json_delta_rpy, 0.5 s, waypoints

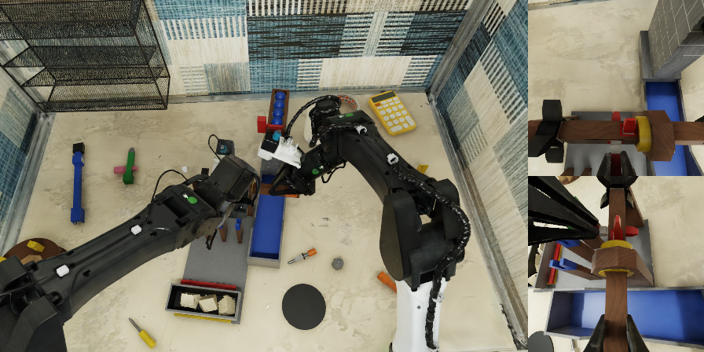R 387 -83 114, -14 75 -65, 92 -16 -37, 18. L 375 19 129, 60 -10 -79, -17 -99 -1, 9. Camera 19 -46 827, 49 -2 -87, -5 -100 -1

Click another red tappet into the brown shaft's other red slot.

{"right": {"rotation": {"roll": 0.0, "pitch": -0.1, "yaw": 0.0}, "grip": 0.00}, "left": {"position": {"x": 10.6, "y": -2.4, "z": -4.3}, "rotation": {"roll": -0.3, "pitch": -0.4, "yaw": -0.2}, "grip": 0.00}}
